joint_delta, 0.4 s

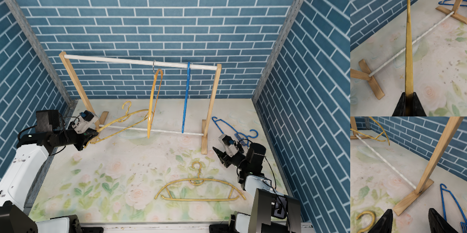R joints -16 72 19 27 -48 -32, 326 -271 144, 79 54 -28, 60 -77 22, 48. L joints 8 73 62 -40 36 44, 337 253 227, 59 -51 -62, -71 -69 -12, 10. Camera -135 -65 881, 65 -1 -76, -1 -100 1

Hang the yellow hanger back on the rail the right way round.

R494493566279370324494 L524482438453607703490
